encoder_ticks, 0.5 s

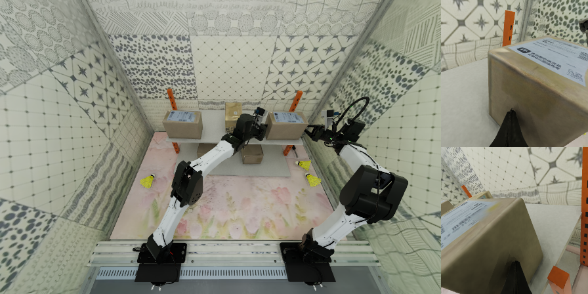R joints -26 107 85 2 -71 2, 496 -366 291, 69 71 -13, 63 -68 -37, 0. L joints -41 135 127 -2 12 -7, 503 -174 291, 58 -79 -18, -78 -61 18, 0. Camera -36 57 783, 63 0 -77, 0 -100 0
1757,3269,3018,2069,1242,2070,0,1583,3583,3492,2026,2189,1969,0

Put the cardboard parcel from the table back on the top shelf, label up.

1739,3295,3047,2036,1207,2038,0,1600,3553,3434,2042,2208,1982,0
